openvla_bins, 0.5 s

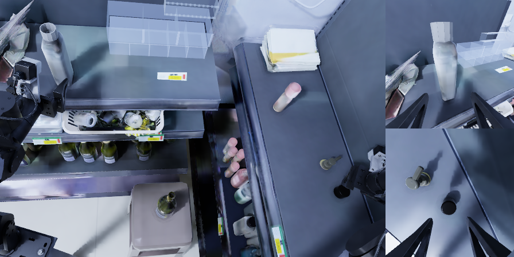R 484 173 868, -5 29 96, 90 43 -8, 64. L -359 -125 731, 17 -77 61, 96 28 8, 76. Camera 828, 18 -45 -88

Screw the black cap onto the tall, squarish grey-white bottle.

131 138 143 110 113 136 181 130 111 150 152 118 102 210
